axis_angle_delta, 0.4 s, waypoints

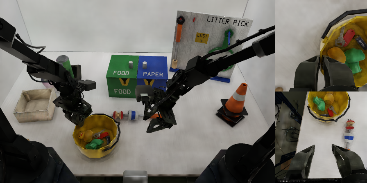R 182 -35 113, -9 50 -86, 99 16 -1, 47. L 212 211 71, -10 -11 -99, -52 -84 15, 3. Camera -257 -6 697, 72 1 -70, 1 -100 0

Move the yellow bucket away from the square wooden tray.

right position: 0.0 0.0 0.0; rotation: -0.09 0.87 -0.48 0.3; gripper: 4.8
left position: 0.8 -0.9 -0.9; rotation: -0.16 -0.42 -0.89 2.8; gripper: 0.0
